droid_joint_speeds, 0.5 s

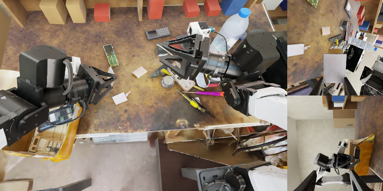R joints 7 84 35 47 -62 89, 331 -117 234, 35 94 -1, -2 -1 -100, 57. L joints -34 83 49 -5 21 -81, 304 33 152, 41 -70 -59, 39 -45 80, 35. Camera 86 -17 590, 36 -8 -93, -11 -99 4

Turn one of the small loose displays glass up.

[0.30, 0.30, 0.18, 0.13, 0.30, 0.02, 0.39, 0.14, 0.14, -0.25, 0.95, 0.38, -0.16, 0.67]
